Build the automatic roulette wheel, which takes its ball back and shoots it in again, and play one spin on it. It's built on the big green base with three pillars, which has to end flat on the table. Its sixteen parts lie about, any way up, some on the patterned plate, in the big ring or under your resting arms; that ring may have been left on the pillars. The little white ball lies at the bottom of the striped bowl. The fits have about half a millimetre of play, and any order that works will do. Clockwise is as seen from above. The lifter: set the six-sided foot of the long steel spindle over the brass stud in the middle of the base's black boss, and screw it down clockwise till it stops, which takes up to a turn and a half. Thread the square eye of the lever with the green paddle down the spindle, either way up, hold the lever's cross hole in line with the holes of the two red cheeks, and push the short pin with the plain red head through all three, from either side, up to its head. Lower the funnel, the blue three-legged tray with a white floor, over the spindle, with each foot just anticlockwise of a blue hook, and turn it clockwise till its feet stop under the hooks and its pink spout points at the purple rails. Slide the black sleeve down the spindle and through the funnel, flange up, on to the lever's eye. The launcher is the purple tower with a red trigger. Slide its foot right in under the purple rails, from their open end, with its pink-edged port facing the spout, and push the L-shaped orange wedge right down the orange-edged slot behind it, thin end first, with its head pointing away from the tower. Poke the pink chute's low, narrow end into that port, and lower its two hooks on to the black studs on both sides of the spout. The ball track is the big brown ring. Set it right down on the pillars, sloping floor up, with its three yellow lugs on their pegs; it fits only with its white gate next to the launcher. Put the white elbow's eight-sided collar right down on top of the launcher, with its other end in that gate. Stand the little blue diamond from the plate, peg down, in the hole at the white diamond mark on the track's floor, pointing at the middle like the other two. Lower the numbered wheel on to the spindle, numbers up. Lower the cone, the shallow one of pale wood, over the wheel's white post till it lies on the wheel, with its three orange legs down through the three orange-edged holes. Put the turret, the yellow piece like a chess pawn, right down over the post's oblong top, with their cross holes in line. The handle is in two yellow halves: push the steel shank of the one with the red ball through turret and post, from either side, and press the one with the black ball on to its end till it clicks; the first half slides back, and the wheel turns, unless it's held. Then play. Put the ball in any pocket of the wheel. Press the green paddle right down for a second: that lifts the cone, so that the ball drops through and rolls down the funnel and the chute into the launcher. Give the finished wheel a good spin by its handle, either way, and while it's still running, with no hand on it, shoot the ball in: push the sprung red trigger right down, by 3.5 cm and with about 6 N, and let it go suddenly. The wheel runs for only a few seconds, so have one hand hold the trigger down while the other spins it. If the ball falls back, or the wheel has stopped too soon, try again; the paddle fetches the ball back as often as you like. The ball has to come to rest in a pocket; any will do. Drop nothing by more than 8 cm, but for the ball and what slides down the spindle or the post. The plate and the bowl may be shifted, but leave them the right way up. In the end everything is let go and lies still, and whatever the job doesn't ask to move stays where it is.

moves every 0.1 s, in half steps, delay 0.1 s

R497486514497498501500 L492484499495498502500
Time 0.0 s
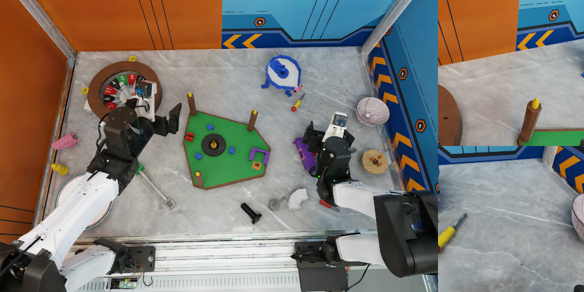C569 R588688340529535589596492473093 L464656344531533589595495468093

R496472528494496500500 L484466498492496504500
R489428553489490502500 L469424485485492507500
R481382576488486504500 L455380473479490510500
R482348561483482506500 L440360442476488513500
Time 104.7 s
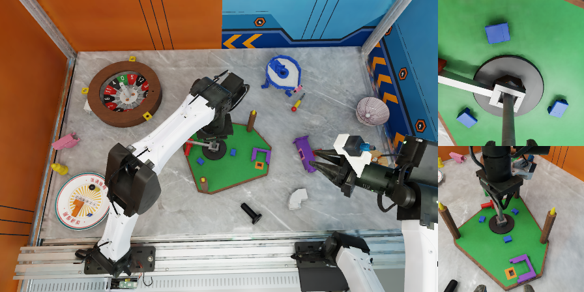C569 R554643298423542548552499585024 L498686327500600502599500515019

L494502494497500501494
L495502492497500501494
L496502494497500501495
L499502497497500501495
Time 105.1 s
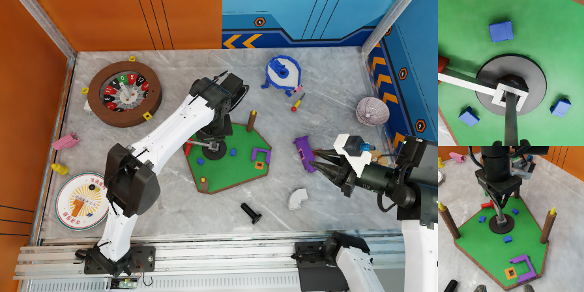C569 R554643298423542548552499585024 L497686327499600501599500515011

L499502497497500501495
L499502497497500501495
L499502497497500501495
L499502497497500501507
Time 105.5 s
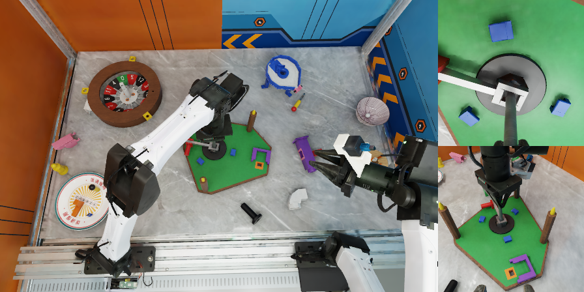C569 R554643298423542548552499585024 L497686327499600502599500515010

hold
hold
hold
L500502500499540502500
L502504501499582502500
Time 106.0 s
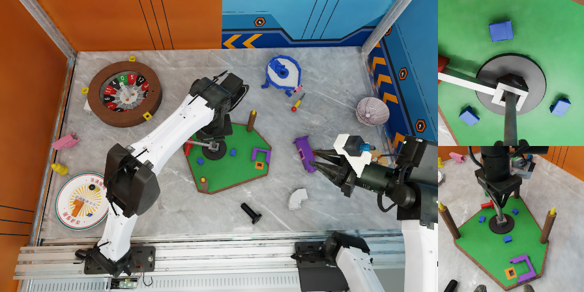C569 R554643298423542548552499585024 L497686327499600502599500514010

L502504501499616502500
L502504501499634502500
L502504501499642502500
L500506500499646502500
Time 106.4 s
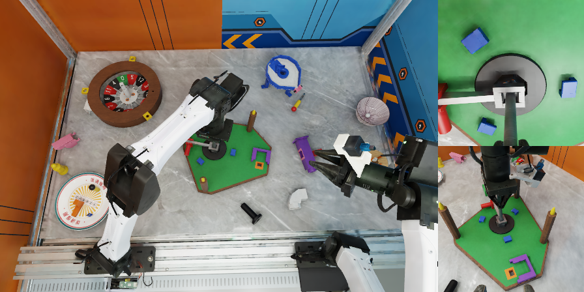C569 R554643298423542548552499585024 L498686327500600501594500466010

L500506500499648502500
L499506502501650503500
L499506502501650503500
L499506502501650503500
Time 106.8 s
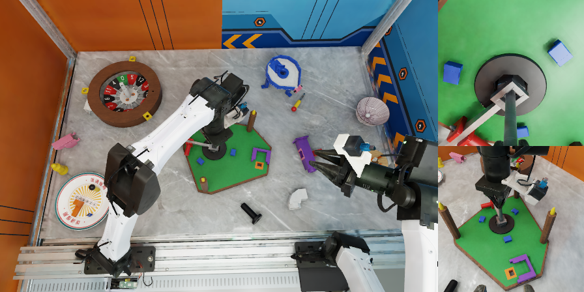C569 R554643298423542548552499585024 L498686327501600501550500414010

L499506504501650503500
L499506504501650503500
L497504503501650503500
L497504503501650503500
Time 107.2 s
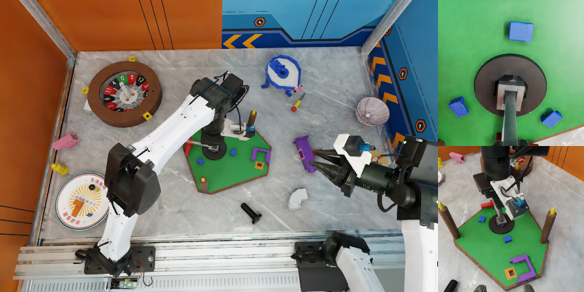C569 R554643298423542548552499585024 L498686326501600500483500402010

L497504503501652503500
L497504503503654503500
L498504506504614501500
L498504506502574501500
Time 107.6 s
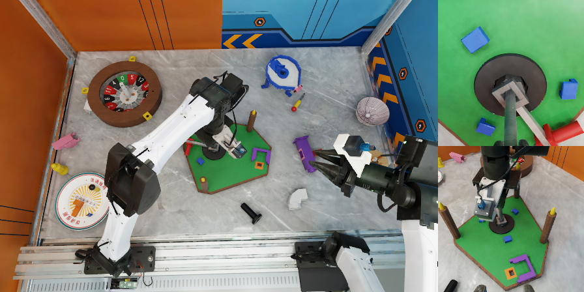C569 R554643298423542548552499585024 L498686326501600499425500433010

L501504504502542501500
L498504506502526501500
L498504506501518503500
L498504506501514503500
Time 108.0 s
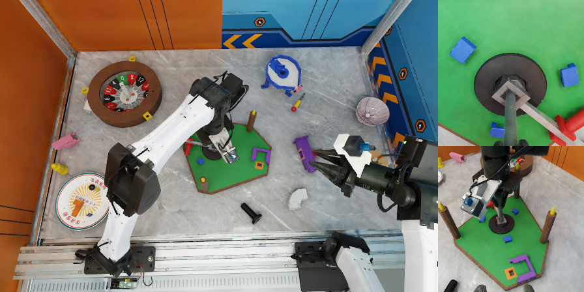C569 R554643298423542548552499585024 L498686326501600499413500450010

L501504504502508501500
L501504504
L501504504
L501504504
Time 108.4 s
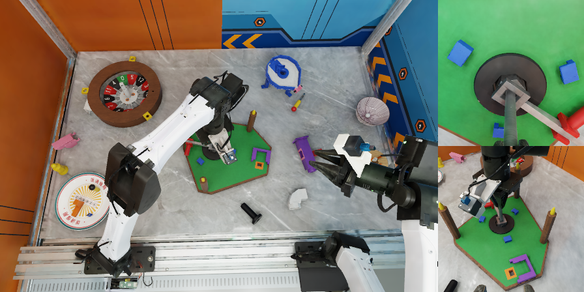C569 R554643298423542548552499585024 L498686326501600499411500455010

L501504504
L501504504
L501504504
L501504504
L501504504
L501504504
L501504504
L501504504
L501504504
L501504503
L499504502
hold
L497504501499498502517
L497504501499498502517
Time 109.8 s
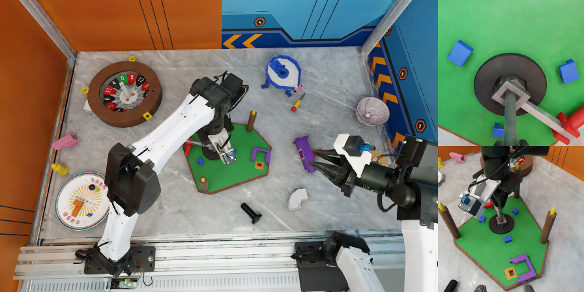C569 R554643298423542548552499585024 L498686326501600500411500455013

L501502498498500499510
L505502485
L509502482494502500500
L508500484494502500500
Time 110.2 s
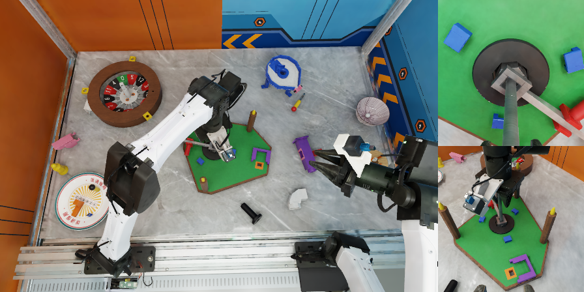C569 R554643298423542548552499585024 L496687329499600502412501453026

L507498486
L507498488
L505498491
L506498496
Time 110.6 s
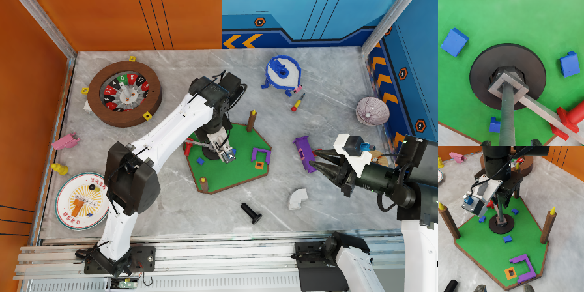C569 R554643298423542548552499585024 L497687327499600500412499453026

L504496499
L502496501
hold
hold
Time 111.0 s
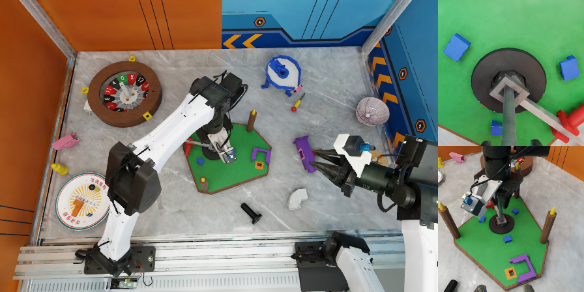C569 R554643298423542548552499585024 L497687327500600500411499454026

hold
R505498517494504498500 L499488502
R509496535489506496500 L497478501
R517492576479512488500 L499454502503502499500
R523490613472518483500 L496440501503502499500
R523500640468524478500 L496432501512502491500
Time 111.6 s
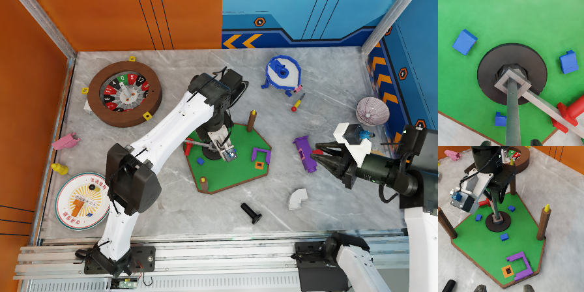C569 R556642305425547546554504584024 L498682328501600501411502454026

R524510651467530475500 L496432499521502484500
R519524652469534474500 L491432497530498475500
R514526654474536473500 L494414504542496460500
R508540654475538474500 L481406510538482454500
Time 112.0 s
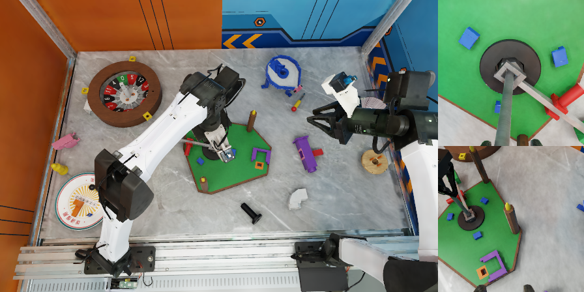C569 R557645328435563542563514576024 L496676325506600507412508454026

R501550654478538473500 L462408512525470456500
R494562651482538474500 L435418510508456460500
R489566647486540474500 L421432501495450460500
R483574641490540475500 L424440485487448459500
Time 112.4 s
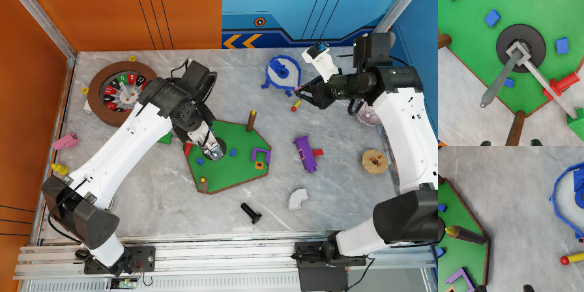C569 R555655352450577541575515564024 L488664325522596517423528443027

R477578639493540474500 L429440474484446456500
R478578624496538475500 L433438461483446453500
R479576610499534478500 L434438453481446453500
R488564581504526484500 L438440448480444450500
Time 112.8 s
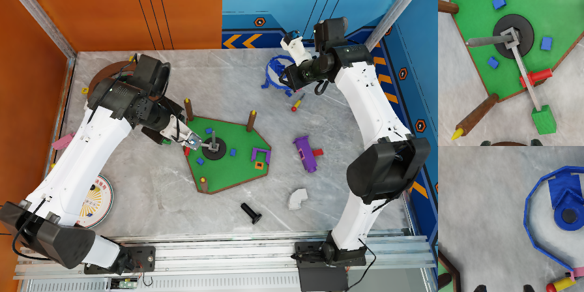C569 R550669371466585540585510551024 L475657321535592518449534421027

R492550563506520489500 L441444446478444449500
R496528547509514493500 L441454445477442447500
R496512541510508495500 L443460447478442445500
R495500532511506498500 L444468450479442441500
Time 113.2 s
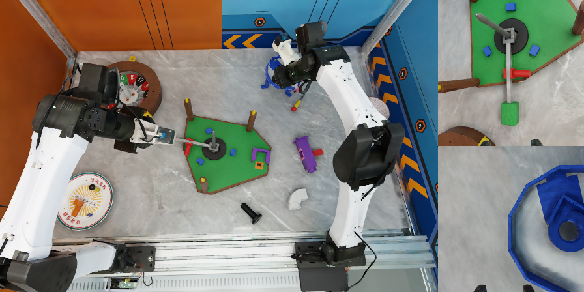C569 R548679378474588541590507544024 L462649314548585521485531406027

R495494526510504497500 L444472454482442438500
R494496521509502499500 L450474456486440433500
R494496517507502498500 L454472456489440430500
R494498517507502498500 L462470458496442428500
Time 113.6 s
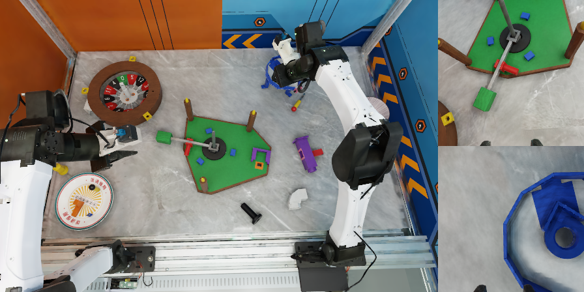C569 R548679379474587542590506543024 L449648306561573532527518406027

R495498515505502498500 L466466464503442429500
R495498515 L480470473505456440500
R496500511 L489470483509468452500
R500500506 L499474496512486468500
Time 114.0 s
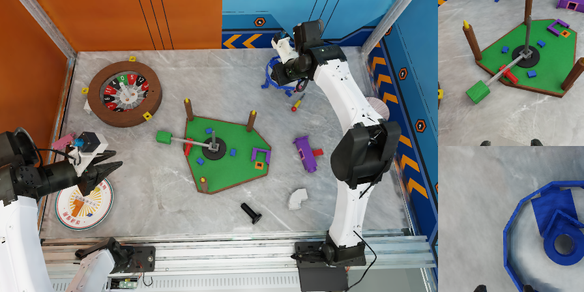C569 R547679381475586544590504542024 L442646299567555550560501420027

L502482501509494480500
L505486504510500489500
L503490503509500493500
L501494503508500495500
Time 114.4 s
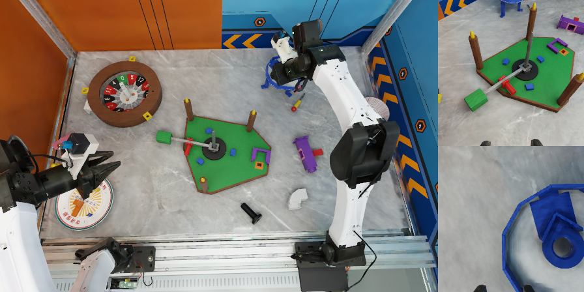C569 R547679382476586545591504542024 L442644298569548554563496423027

L501494503508500496500
L501496503509500499500
L501494503508500501500
L499496502
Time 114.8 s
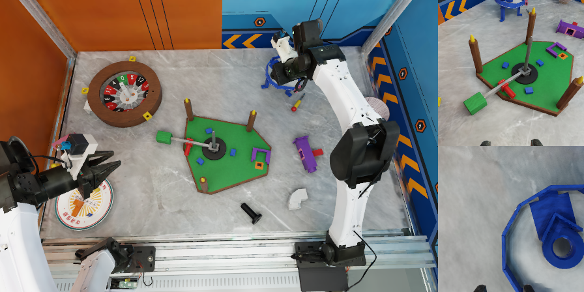C569 R547679382476586545591504542024 L442643298570545555563496423027

L499498504
hold
hold
hold
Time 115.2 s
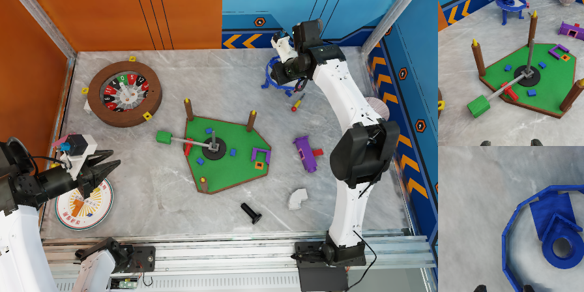C569 R547679382476586545591504542024 L442643299570544556563499423027

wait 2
R496512505
R491524512
R488536517499498502500
R485538518
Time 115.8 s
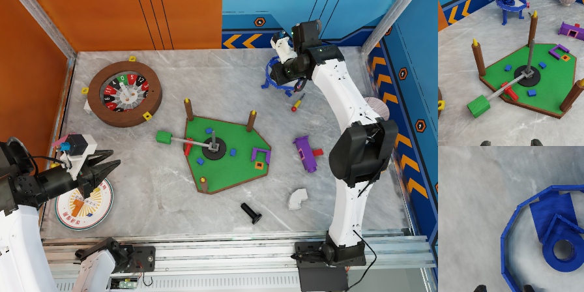C569 R547681383476586544591504542024 L442643299570544556564498423027

R482530515
R482518515
R483508513
R485506512
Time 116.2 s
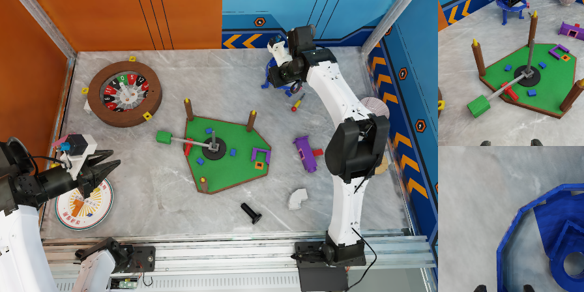C569 R546687384476587543591504542024 L442643299570544556564498423027

R487508512
R487510512
R487512512
R488508509
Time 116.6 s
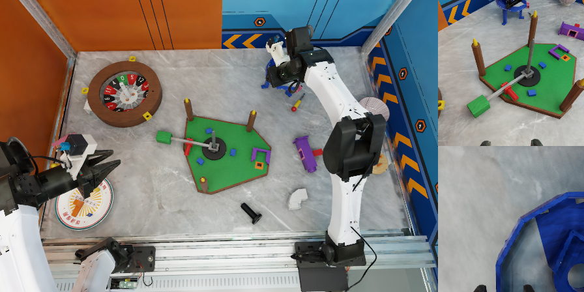C569 R545689386476587544591504542024 L442643299570544556564498423027

R490502505
R490498503
R490494503
R490496503
